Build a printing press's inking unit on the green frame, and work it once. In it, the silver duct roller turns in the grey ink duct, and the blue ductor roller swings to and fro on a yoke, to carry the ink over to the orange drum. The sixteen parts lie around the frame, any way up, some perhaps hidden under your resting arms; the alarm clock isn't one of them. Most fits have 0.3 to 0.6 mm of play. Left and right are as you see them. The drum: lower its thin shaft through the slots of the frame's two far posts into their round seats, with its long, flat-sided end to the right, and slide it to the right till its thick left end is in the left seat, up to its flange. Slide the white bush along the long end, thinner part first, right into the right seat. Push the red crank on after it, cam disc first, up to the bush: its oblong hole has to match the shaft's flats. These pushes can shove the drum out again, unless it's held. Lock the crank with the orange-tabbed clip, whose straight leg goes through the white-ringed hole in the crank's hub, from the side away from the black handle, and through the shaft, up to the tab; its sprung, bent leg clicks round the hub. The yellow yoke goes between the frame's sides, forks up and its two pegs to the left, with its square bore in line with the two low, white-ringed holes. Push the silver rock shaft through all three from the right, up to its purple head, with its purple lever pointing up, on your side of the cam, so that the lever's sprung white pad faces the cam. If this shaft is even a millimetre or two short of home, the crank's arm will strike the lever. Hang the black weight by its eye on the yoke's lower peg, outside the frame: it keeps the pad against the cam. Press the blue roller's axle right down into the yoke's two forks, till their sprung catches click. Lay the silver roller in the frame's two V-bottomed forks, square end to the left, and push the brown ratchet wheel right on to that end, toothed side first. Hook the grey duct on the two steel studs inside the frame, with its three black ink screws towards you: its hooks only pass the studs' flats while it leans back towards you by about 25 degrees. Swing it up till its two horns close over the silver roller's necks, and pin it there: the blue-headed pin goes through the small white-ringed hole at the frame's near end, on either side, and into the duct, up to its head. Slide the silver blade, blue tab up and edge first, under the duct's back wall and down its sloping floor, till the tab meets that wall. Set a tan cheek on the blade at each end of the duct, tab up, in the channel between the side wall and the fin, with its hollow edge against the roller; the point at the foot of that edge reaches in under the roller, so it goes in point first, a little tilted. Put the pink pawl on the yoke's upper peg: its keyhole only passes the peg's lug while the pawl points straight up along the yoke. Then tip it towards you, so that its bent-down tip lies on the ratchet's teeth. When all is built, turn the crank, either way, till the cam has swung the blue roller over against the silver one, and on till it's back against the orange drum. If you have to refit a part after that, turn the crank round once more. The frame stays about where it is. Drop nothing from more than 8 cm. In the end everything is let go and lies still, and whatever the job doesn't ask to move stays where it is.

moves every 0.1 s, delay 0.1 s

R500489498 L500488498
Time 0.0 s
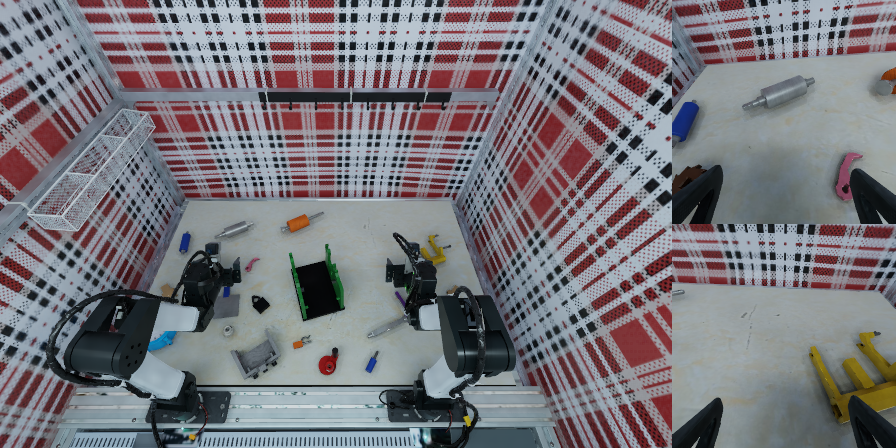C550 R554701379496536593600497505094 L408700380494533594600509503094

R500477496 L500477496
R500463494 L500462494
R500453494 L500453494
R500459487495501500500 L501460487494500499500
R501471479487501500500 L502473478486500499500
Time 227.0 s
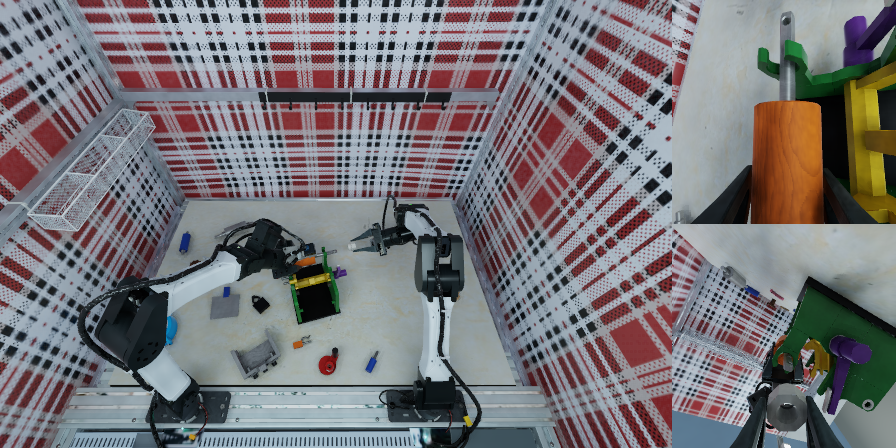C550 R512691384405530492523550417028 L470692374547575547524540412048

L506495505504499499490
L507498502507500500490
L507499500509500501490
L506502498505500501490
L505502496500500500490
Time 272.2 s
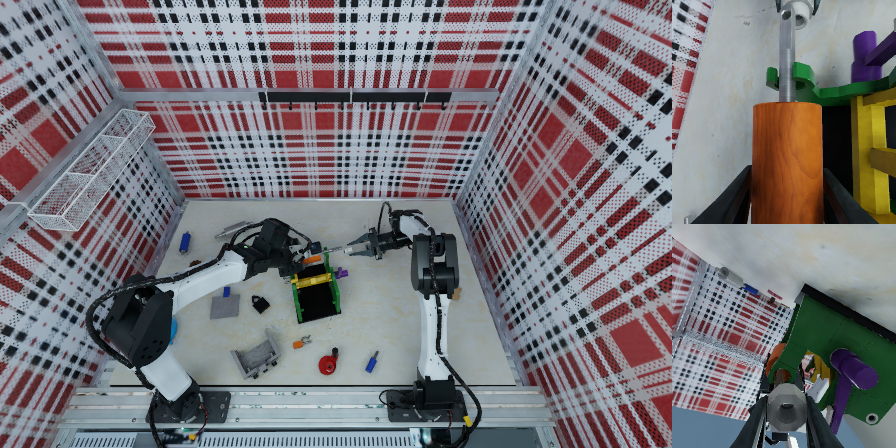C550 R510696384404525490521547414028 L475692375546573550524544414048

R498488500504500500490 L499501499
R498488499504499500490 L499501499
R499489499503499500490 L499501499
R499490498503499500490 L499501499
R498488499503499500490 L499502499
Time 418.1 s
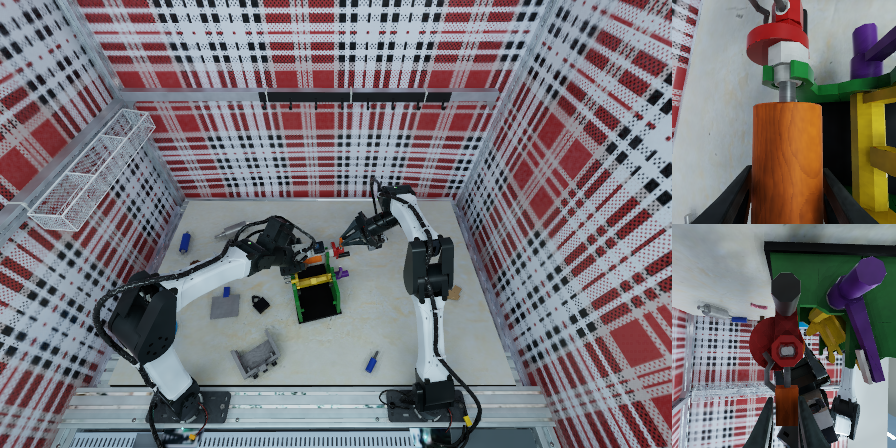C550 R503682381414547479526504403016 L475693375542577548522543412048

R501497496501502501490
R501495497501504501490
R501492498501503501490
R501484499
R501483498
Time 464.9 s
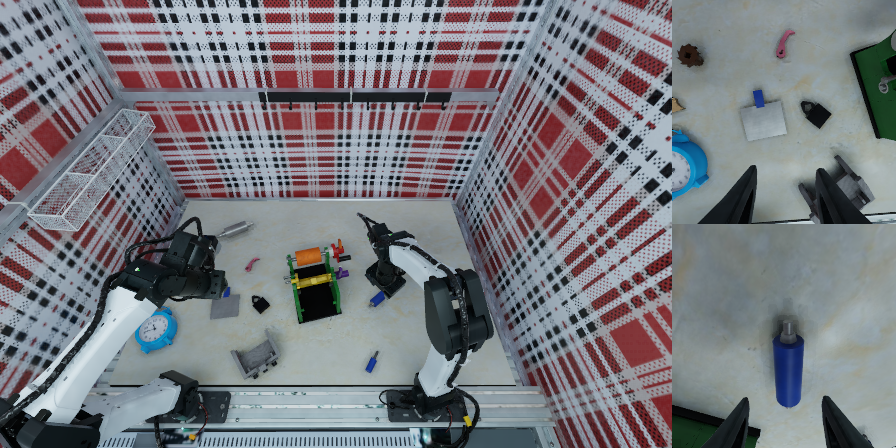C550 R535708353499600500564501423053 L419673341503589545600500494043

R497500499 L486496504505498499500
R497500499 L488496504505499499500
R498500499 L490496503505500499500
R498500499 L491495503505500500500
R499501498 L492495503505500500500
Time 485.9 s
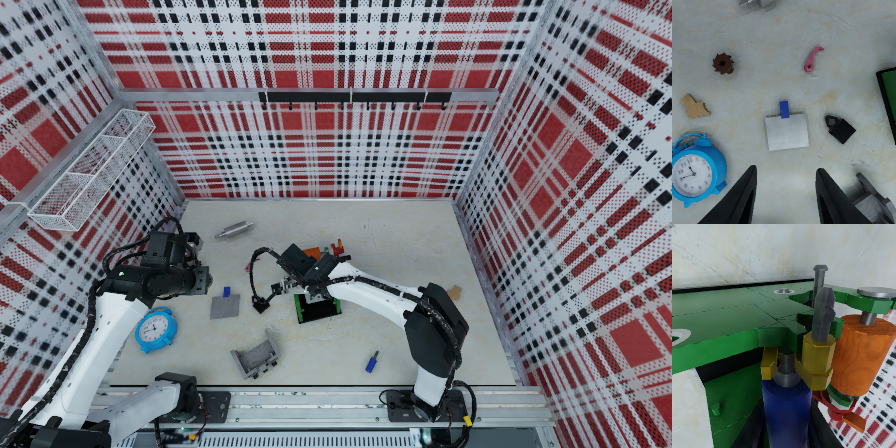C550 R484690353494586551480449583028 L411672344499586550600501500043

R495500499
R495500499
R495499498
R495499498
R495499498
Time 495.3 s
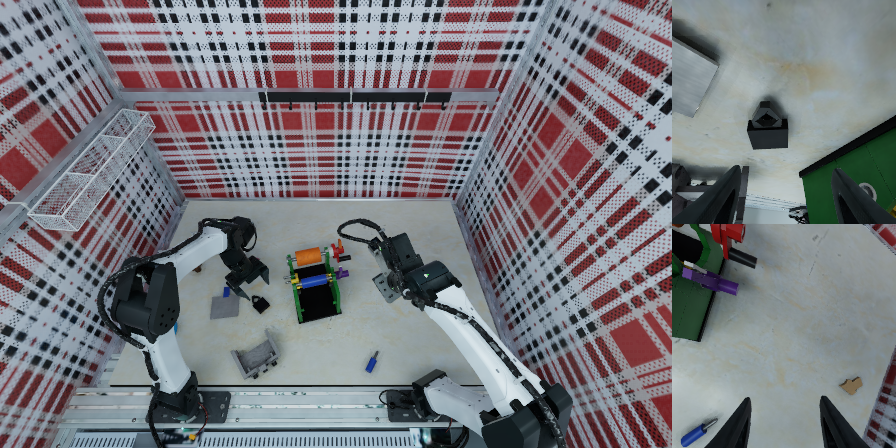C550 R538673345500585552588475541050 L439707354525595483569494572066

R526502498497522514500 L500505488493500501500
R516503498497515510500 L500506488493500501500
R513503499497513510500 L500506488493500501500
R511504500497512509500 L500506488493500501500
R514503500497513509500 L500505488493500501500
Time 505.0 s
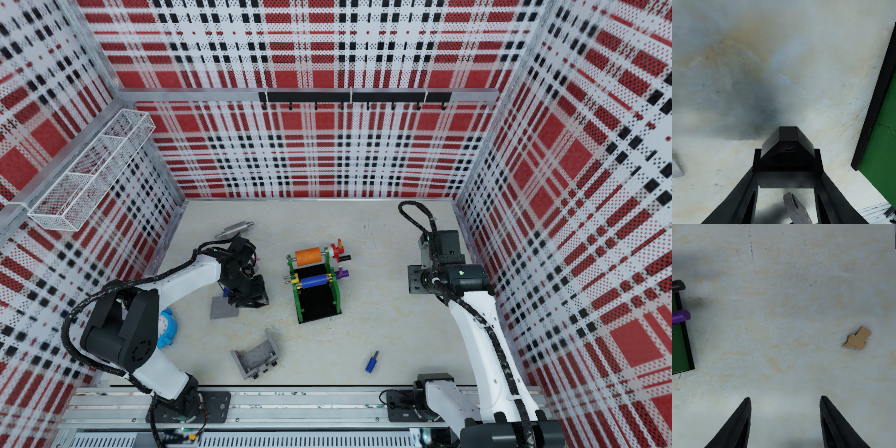C550 R555673344500587548600499500050 L442712346530595502595470510040

L506483520527525492490
L506482520527524492490
L508481521527525492490
L509480521528525491490
L509480521528525491490
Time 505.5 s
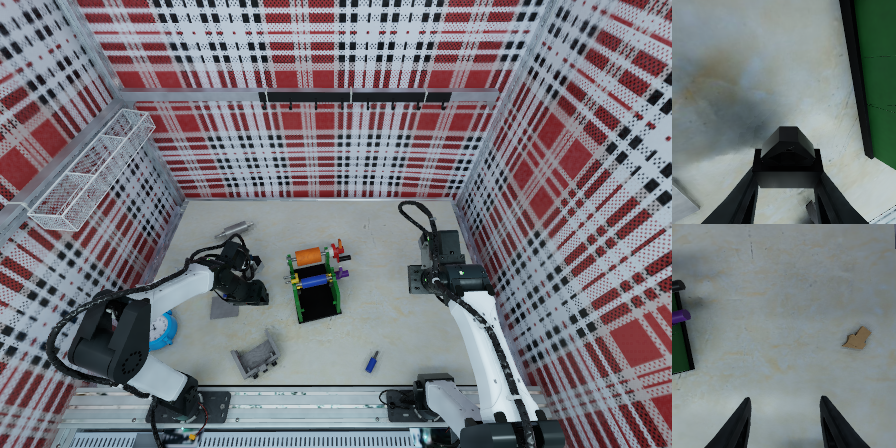C550 R555673344500587548600500500050 L442712348538592512591465478040

L509479520528525491490
L509478521528526491490
L510477521529526491490
L510477520529526490490
L510477519529526490490
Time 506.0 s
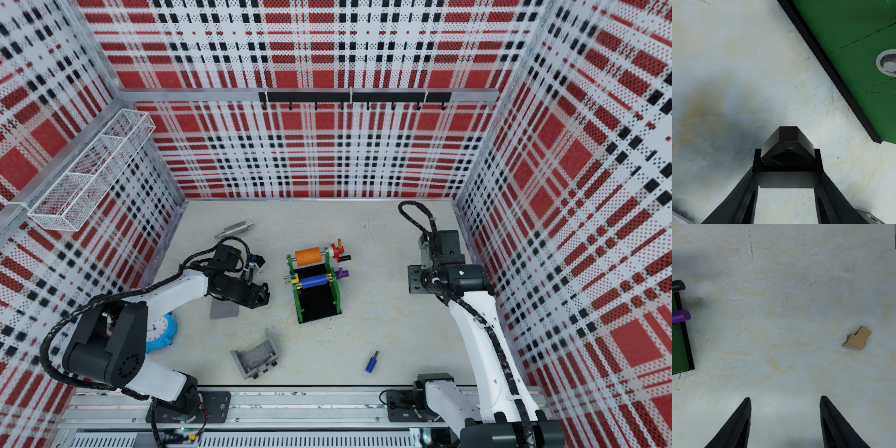C550 R555673344500587548600500500050 L442712349548586517579466448040

L510476519530527490490
L511475519530527490490
L511476518530527490490
L511477517529527490490
L510480516529527490490
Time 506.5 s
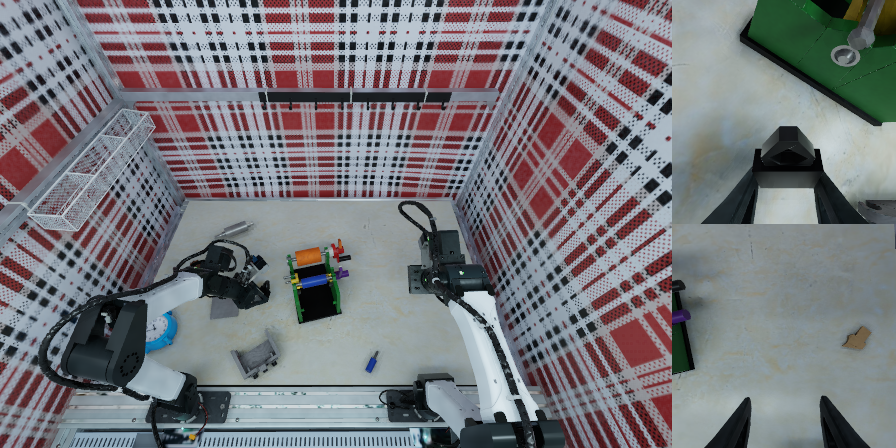C550 R555673344500587548600500500050 L443710352560577521558476423040

L510482514528527491490
L510482513528527491490
L513481513526525491490
L516480515523522491490
L516479516521517491490
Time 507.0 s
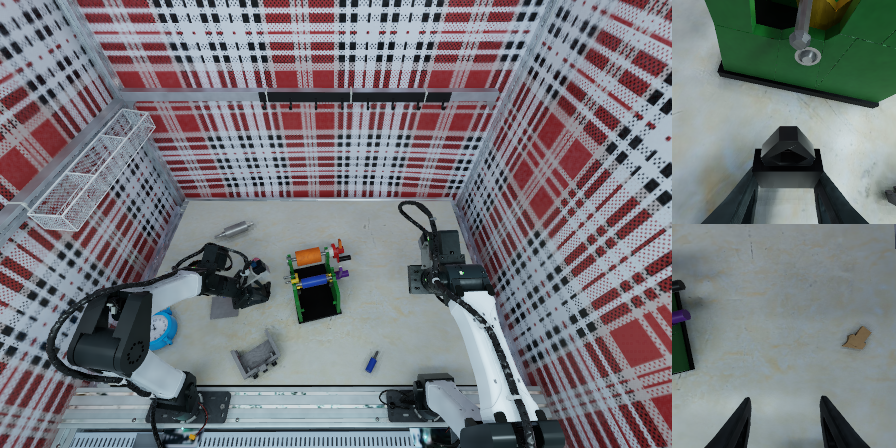C550 R555673344500587548600500500050 L445711352569570517534488407040

L516477518518512492490
L517476517515508493490
L517477517512506493490
L518478517511505494490
L515479516510503494490
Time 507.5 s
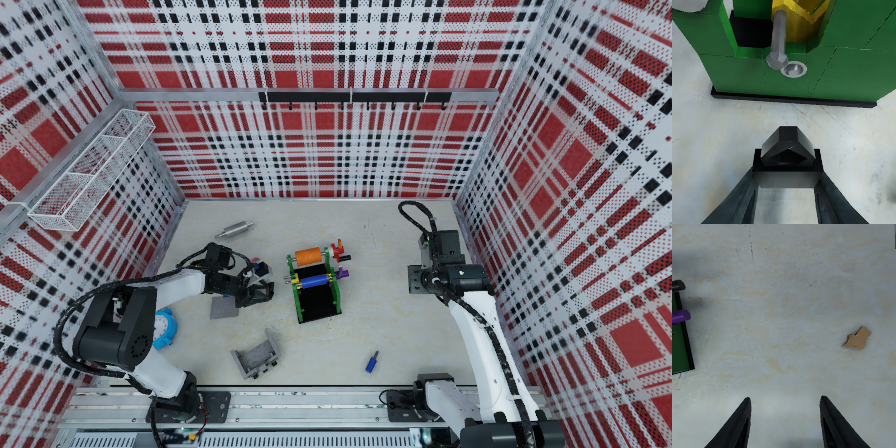C550 R555673344500587548600500500050 L448710354572568516527494404040

L511480515510503494490
L508480515509502494490
L507481514509502494490
L507481514508502494490
L507481513508502494490
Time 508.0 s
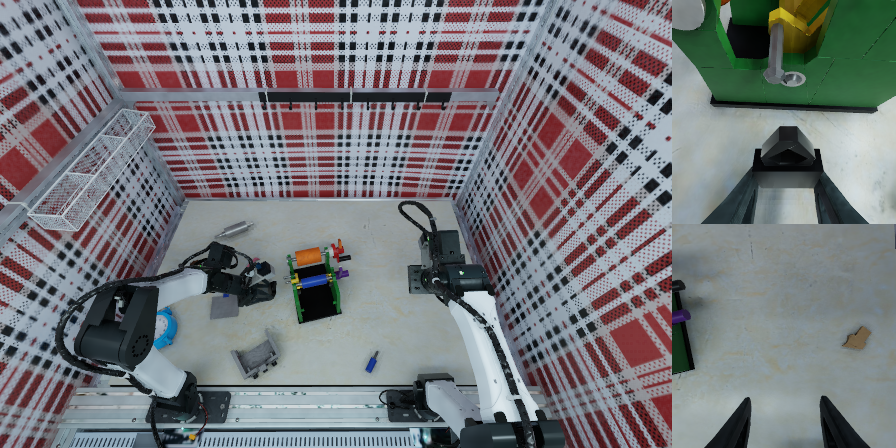C550 R555673344500587548600500500050 L449710354572567517526496404040

L507481513508502494490
L507481513508502494490
L507481513508502494490
L507481513508502494490
L507481513508502494490
L507482512508502495490
L505486509506502496490
L503491504504501498490
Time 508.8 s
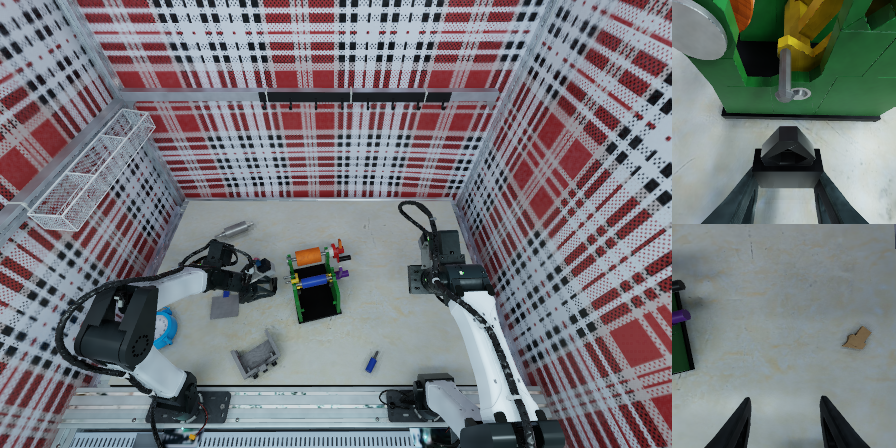C550 R555673344500587548600500500050 L450707357575563519525500403040

L502494502
L501495501
L501495501
L501495501
L501496501
L501496501
L501495501
L501496501
L501496501
L501496501
L501496501
L504495501
L506495502502501498490
L509494502
L510494503502501498490
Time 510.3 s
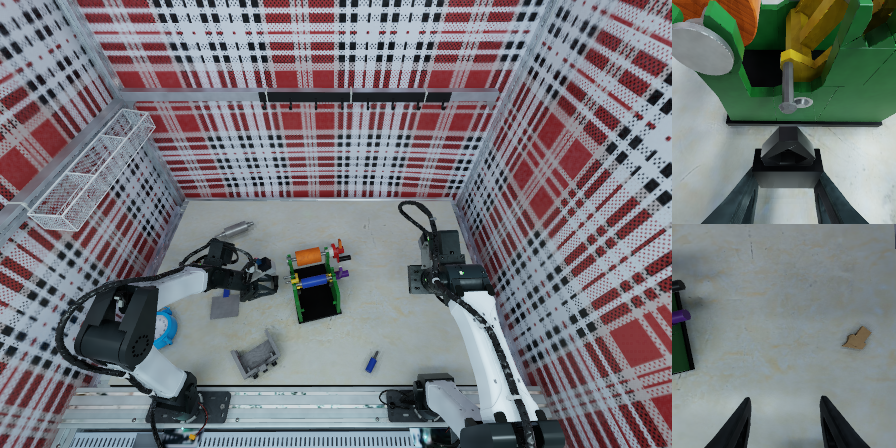C550 R555673344500587548600500500050 L451706358576562519524500403040

L510495503
L510495504502501498490
L507496504
L504498503
L502499503
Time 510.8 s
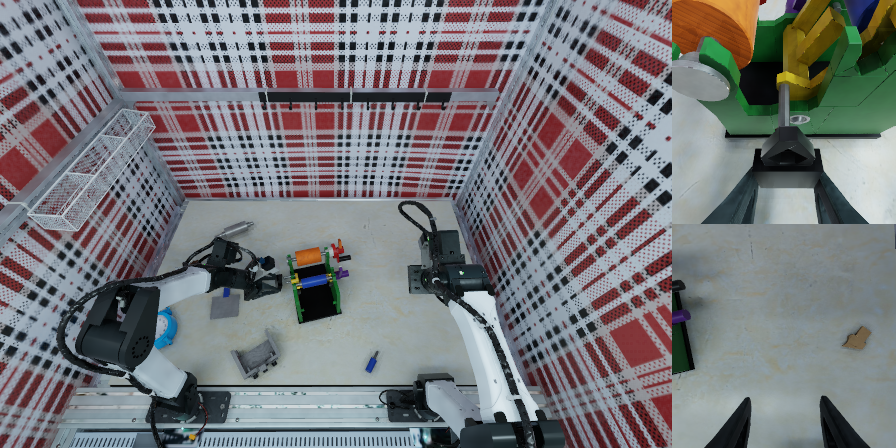C550 R555673344500587548600500500050 L454705358577560520523502403040

L502500502
hold
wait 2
L501502501
L501504501499499500490
L501504501
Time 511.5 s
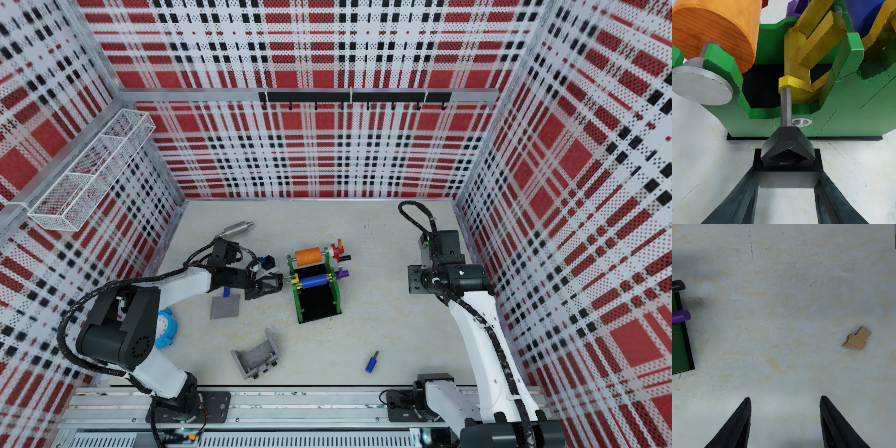C550 R555673344500587548600500500050 L455705358578560520524502403040

L501503501
L500503500
L499503500
L499503500
L499503499
L499503499
L499502499
L499503499
L499503499
L499503499
L499502499
L499503499
L499503499
L499503499
L499502499
L499502499
L499502499
L499502499
L499502499
L499502499
L499502499
L499502499
L499502500
L499502500
L499502499
L499502499
L499502499
L499502499
L498504499500500502490
L497506498
L497506498
L497506498
L498504499
L499502500500500501490
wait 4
L501501500
L503501501
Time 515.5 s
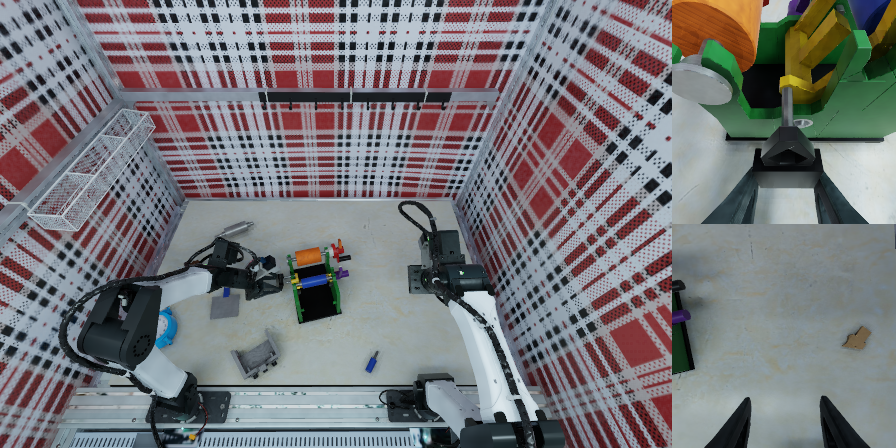C550 R555673344500587548600500500050 L455705359577560520524501403040

L505501501
L506501502
L505501503
L504500504
L504501504
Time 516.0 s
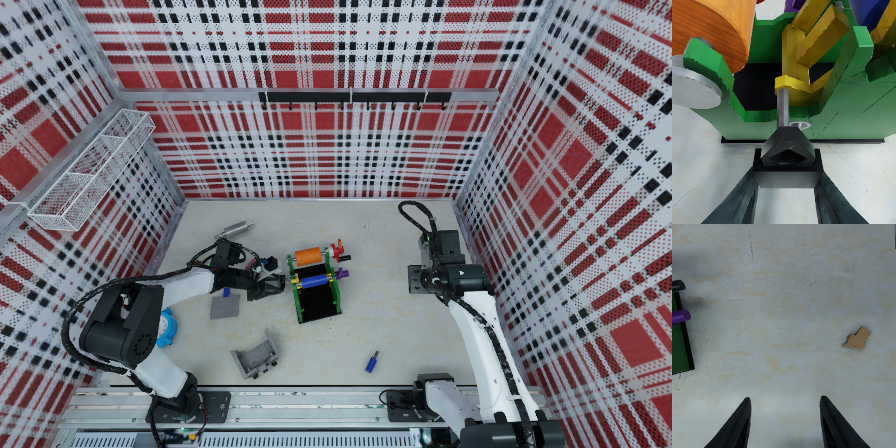C550 R555673344500587548600500500050 L456706358577561519523501403040

L504502503
L505503502
L504504502
L505503501500500497490
L505503501501499495490
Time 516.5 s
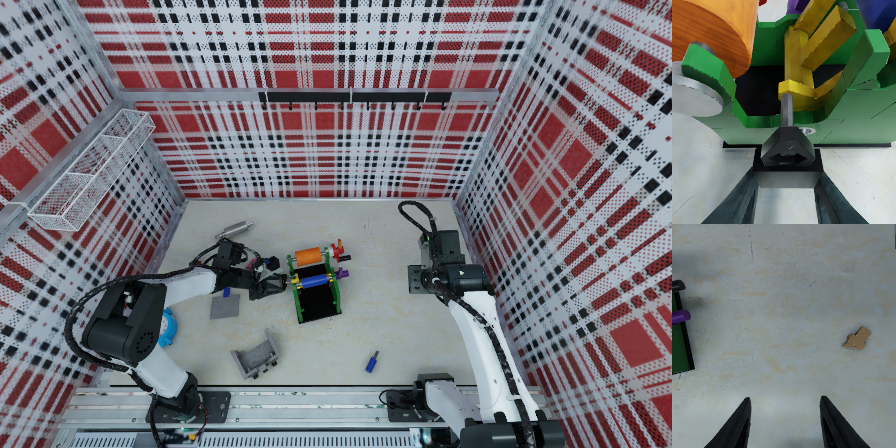C550 R555673344500587548600500500050 L458707359578560520523503403040

L505502501501499493490
L505502500501499492490
L505501501500500492490
L506500500500500491490
L506500500500500491490
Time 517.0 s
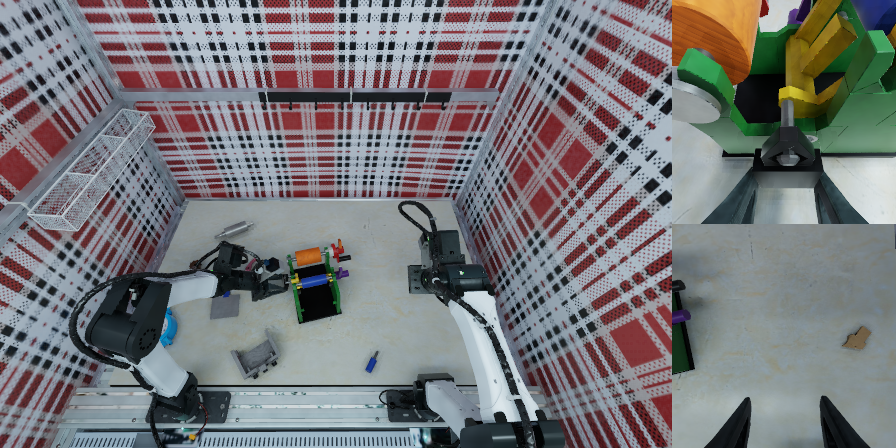C550 R555673344500587548600500500050 L460707360582553522523504403040

L506500499500500490490
L506499499500500490490
L506499499500501490490
L504499499500501493490
L503499499499501495490
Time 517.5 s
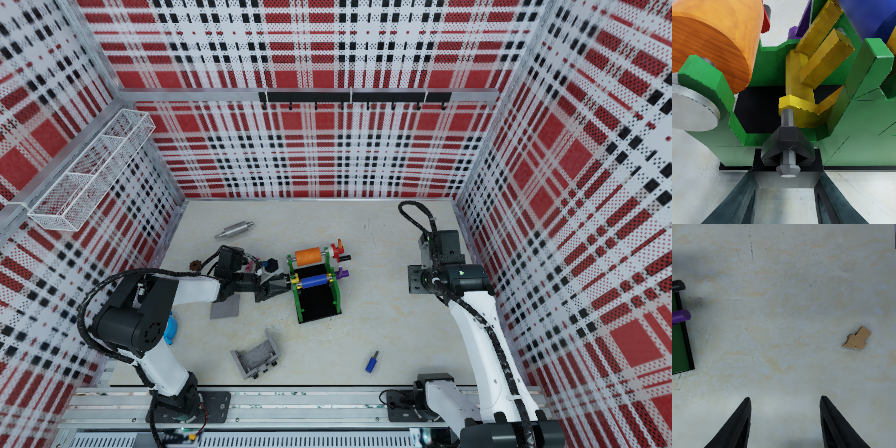C550 R555673344500587548600500500050 L462707360587545523524503403040

L501499498499500497490
L500499498
L500499498
L500499498
L500499498
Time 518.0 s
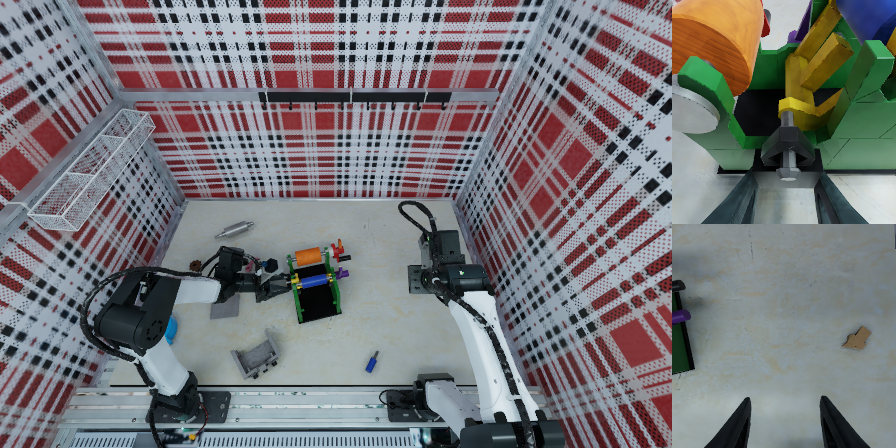C550 R555673344500587548600500500050 L462707360587544523524503403040

L500499498
L500499498
L500499498
hold
hold
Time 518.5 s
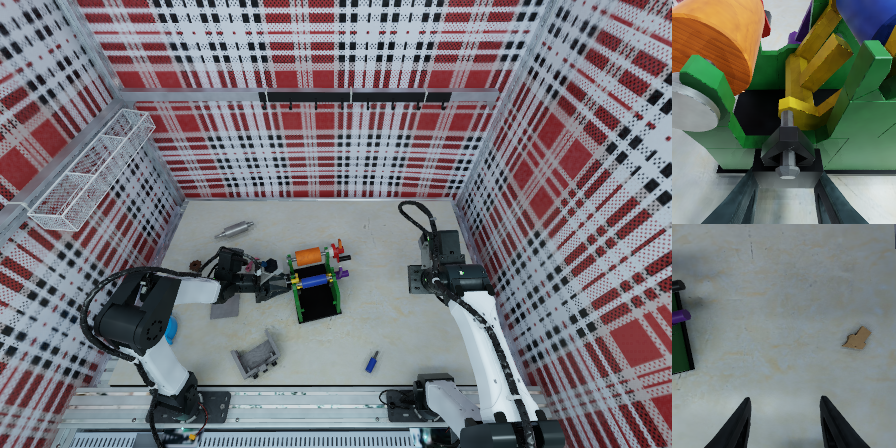C550 R555673344500587548600500500050 L462707360587543523524502403040

hold
hold
L498502502501500496490
L496503505502500492490
L495505508502500491490
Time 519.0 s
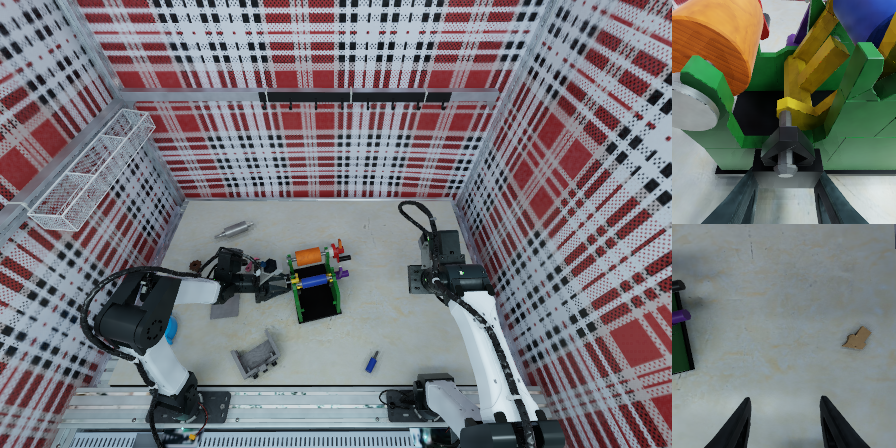C550 R555673344500587548600500500050 L461708360589540522524501403040

L496505510502500492490
L496507512501499496490
L495509513
L496508511500497501490
L495509511499496502490
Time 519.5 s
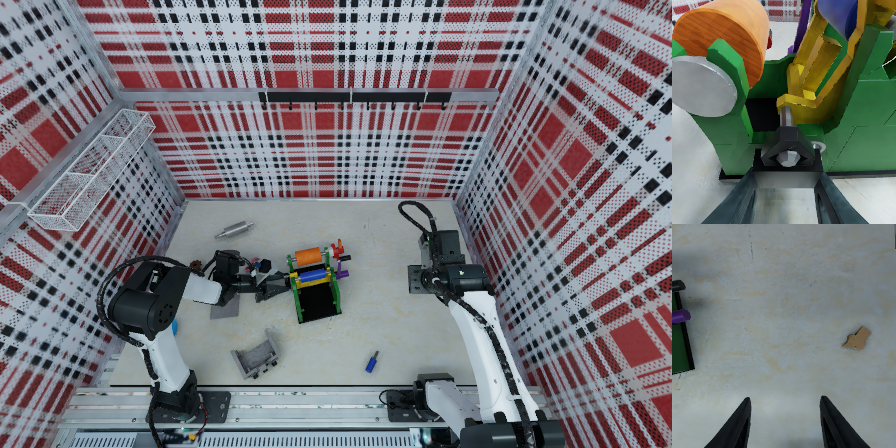C550 R555673344500587548600500500050 L461709362593531520521502402040

L495510511499496503490
L495511511499497503490
L496513510499497503490
L496514508499497503490
L497512506499497503490
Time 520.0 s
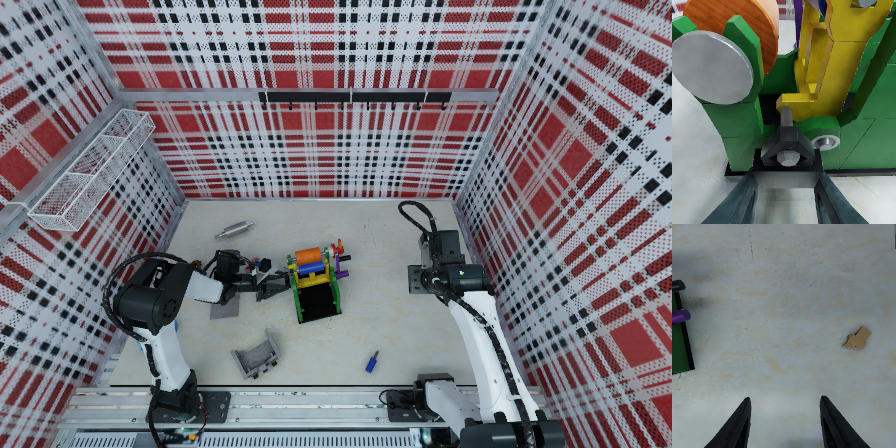C550 R555673344500587548600500500050 L461711364593531521522501402040

L497510504499497503490
L497509503498497503490
L497508503498498503490
L497508503498498503490
L497508503498497503490
L497508503498497503490
L497508503498497503490
L497508503498498503490
L497508503498498503490
L498508503498498503490
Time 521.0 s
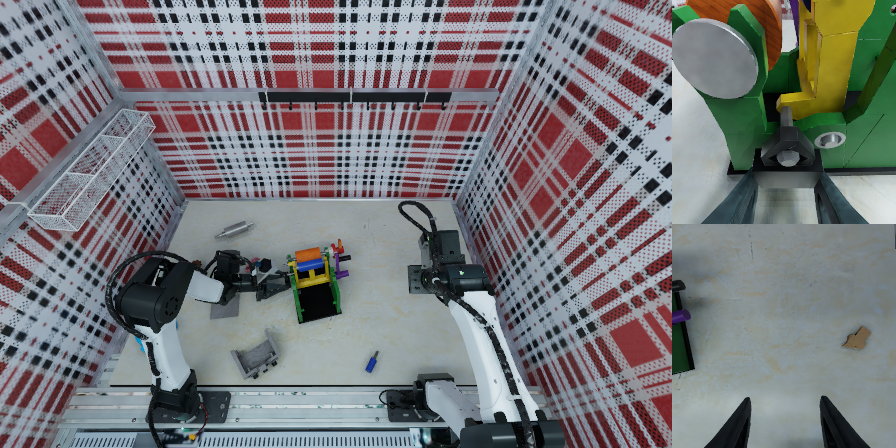C550 R555673344500587548600500500050 L460711364593531522522502403040

L498508503498498502490
L498507502498498502490
L498506502499498502490
L498506502
L498505501
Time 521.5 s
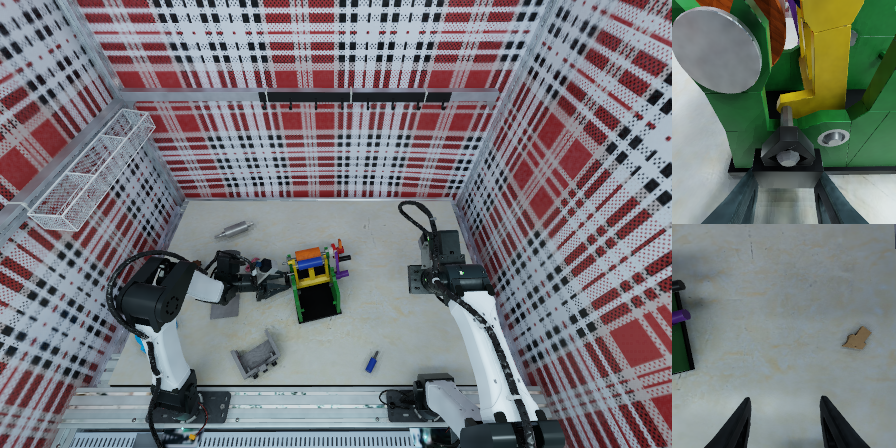C550 R555673344500587548600500500050 L460712365592531522523502403040

L498505501
L498505501
L498505501
L498505501
L498505501
L498505501
L498505501
L498504501
L499503501
L499503501
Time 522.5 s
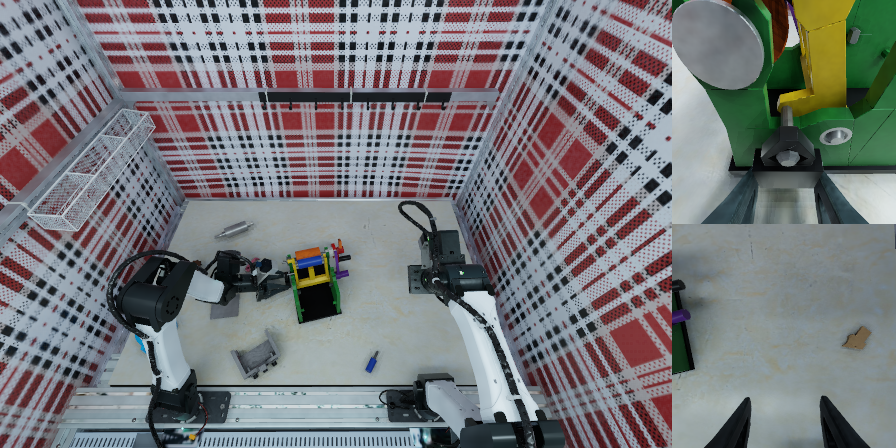C550 R555673344500587548600500500050 L460712365592532523523502403040

L499503501
L499502500
L500501500500500500490
L500501500500500500524
L500501500500500500524
L500501500500500500522
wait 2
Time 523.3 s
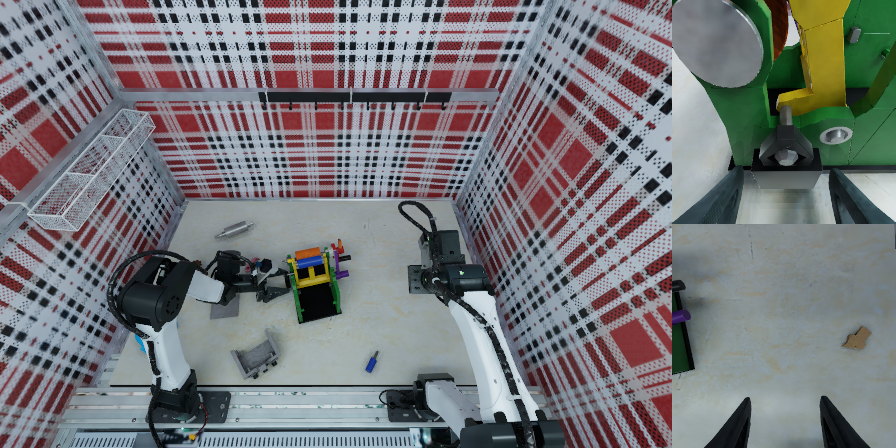C550 R555673344500587548600500500050 L460712365592532523523502403063

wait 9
L489496498
L479493495
L473490492
L474485490
L479482491502503501500
L482483492501503502500
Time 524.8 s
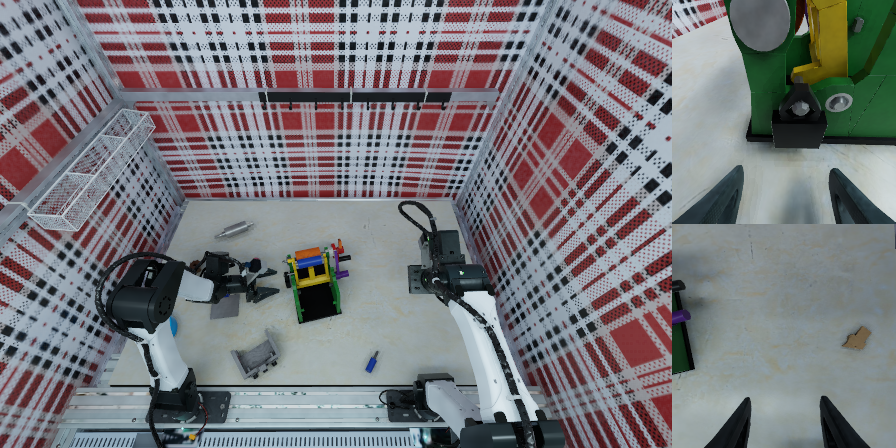C550 R555673344500587548600500500050 L450712365591533526527502404063

L480484506500500509500
L478482520500497515500
L484484519501497513500
L481489520499494517500
L477494521496492520500
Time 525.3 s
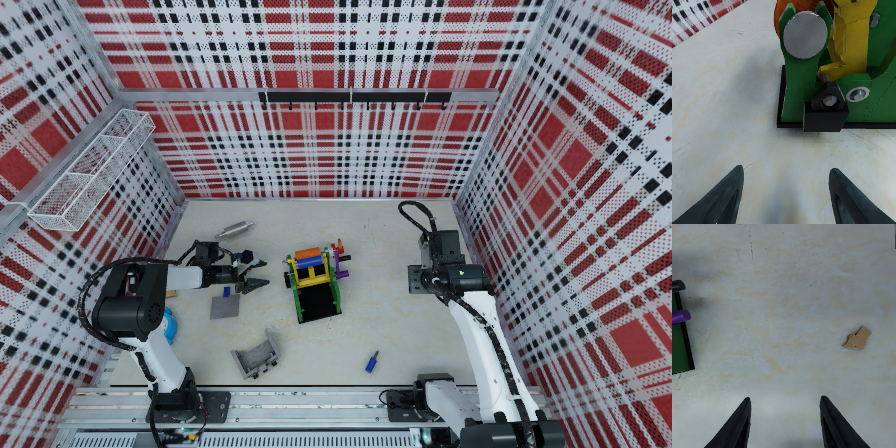C550 R555673344500587548600500500050 L443708370586543529529507404063

L480493519497493517500
L476490524499492519500
L473492524497491521500
L478491519498493518500
L475490524498492519500
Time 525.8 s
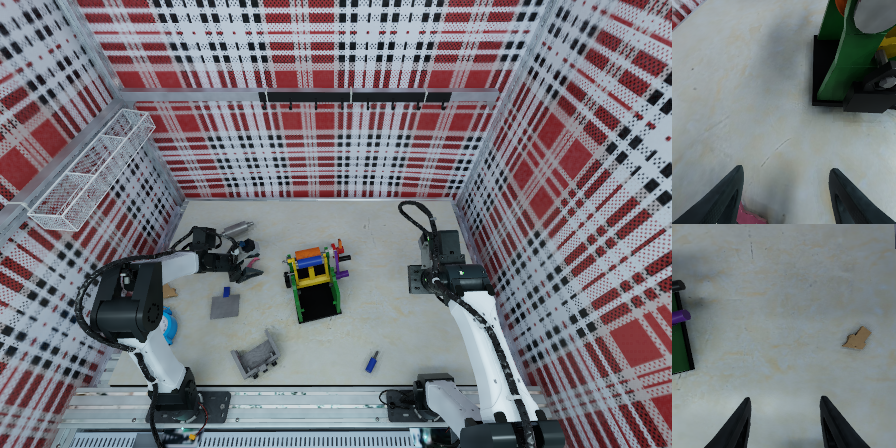C550 R555673344500587548600500500050 L435705381571560536535514407063

L473495523496490521500
L477496519496492518500
L475497522497491519500
L473499522495490521500
L478500518495492518500
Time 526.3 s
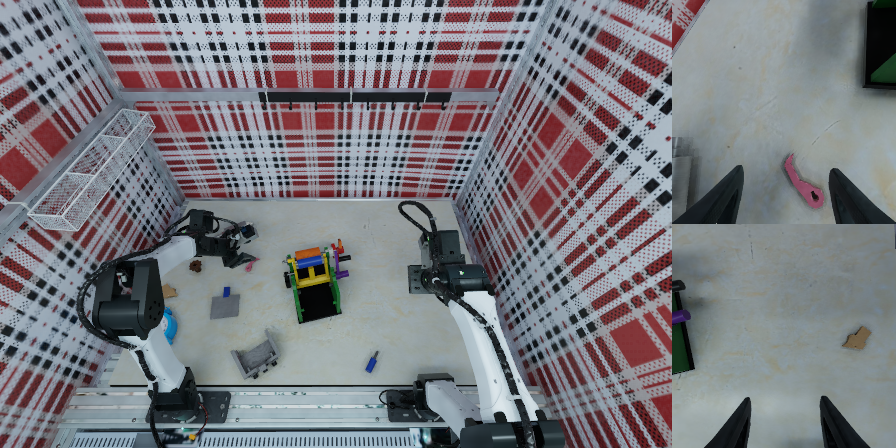C550 R555673344500587548600500500050 L427703391554573542541521411063

L476496522496491520500
L473496522496491522500
L478496518496493518500
L477495520497492519500
L475495521496491521500
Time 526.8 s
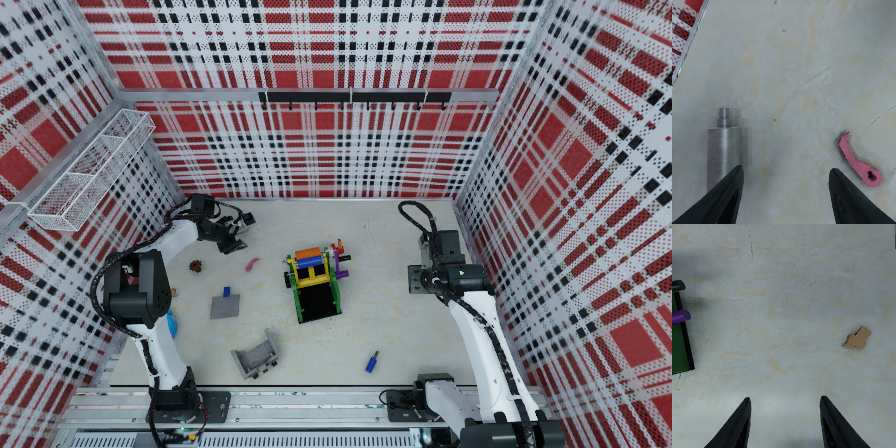C550 R555673344500587548600500500050 L418701401533583546544529415063

L480495517497492518500
L478494520497492520500
L476494518496491520500
L479493518497492518500
L481499514497493516500
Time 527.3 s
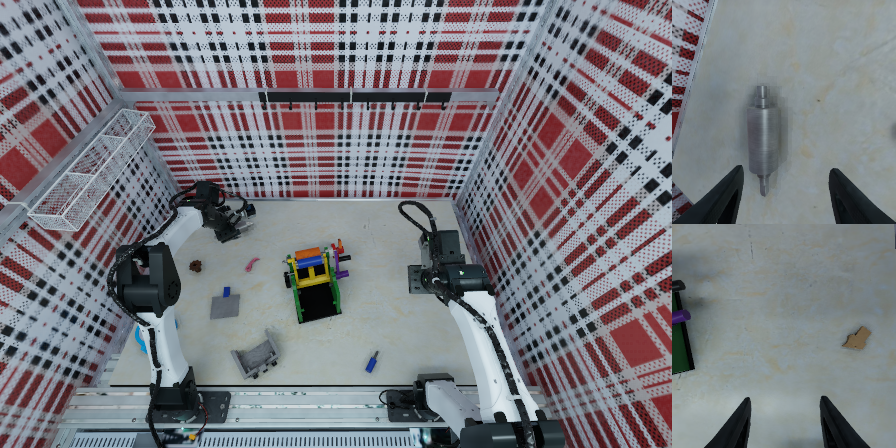C550 R555673344500587548600500500050 L410699413510587548544539419063

L484504509496494513500
L487506512497495512500
L491504509497496509500
L495503505498497507500
L498502503499498505500
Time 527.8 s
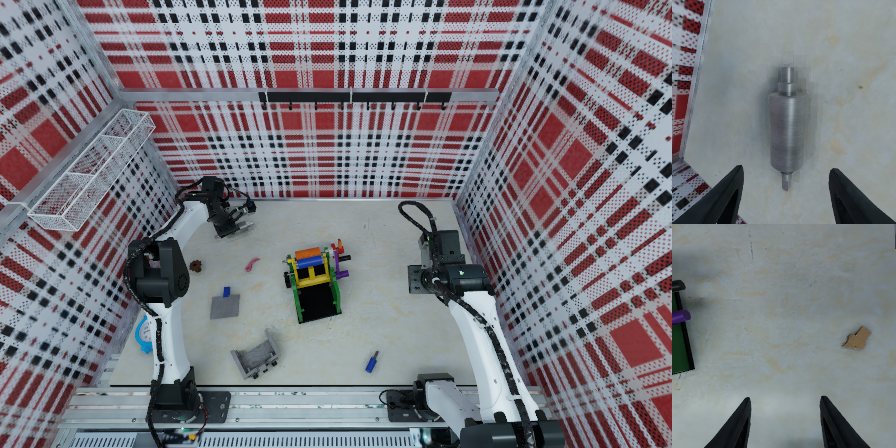C550 R555673344500587548600500500050 L405703417498589545544541420063

L499502503500499504500
L500503505
L501504506
L501504507
L501502507
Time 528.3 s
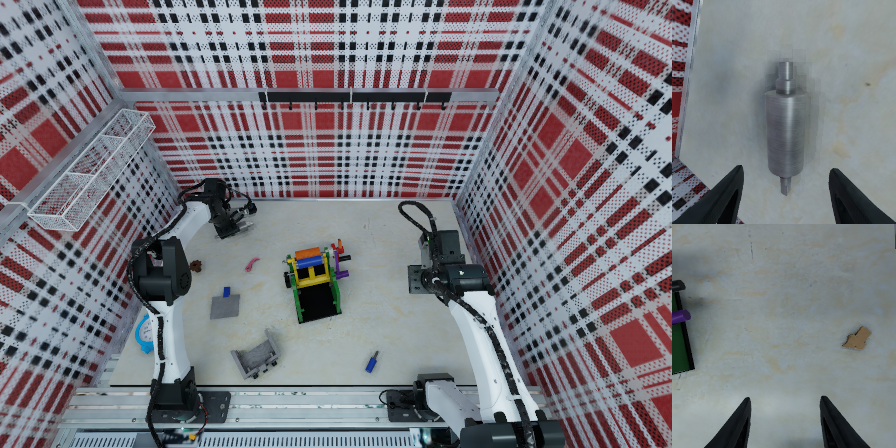C550 R555673344500587548600500500050 L405706417496590543544541420063

L501498506
L501495506
L501493505
L501494505
L501494505
L501493505
L501494504
L501494504
L501494504
L501494504
L501494504
